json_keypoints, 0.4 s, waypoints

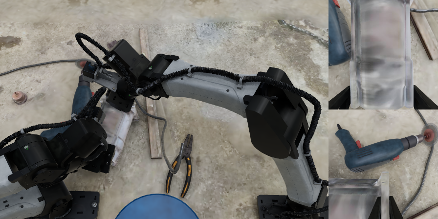R 273 189 121, 18 60 -78, 96 -26 2, 11. L 131 215 96, 46 -15 -88, -27 -96 2, 85. Camera -107 26 775, 47 2 -88, 2 -100 -1
{"right": {"points": [251.6, 117.6, 214.4, 258.2, 193.6, 120.5, 288.5, 185.4, 121.2]}, "left": {"points": [76.0, 232.9, 200.7, 117.0, 164.5, 96.8, 145.3, 265.8, 94.6]}}

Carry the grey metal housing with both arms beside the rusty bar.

{"right": {"points": [254.5, 119.5, 211.1, 266.3, 195.4, 118.4, 285.6, 190.2, 118.8]}, "left": {"points": [79.6, 232.1, 200.3, 129.7, 184.4, 97.0, 146.5, 247.1, 96.6]}}
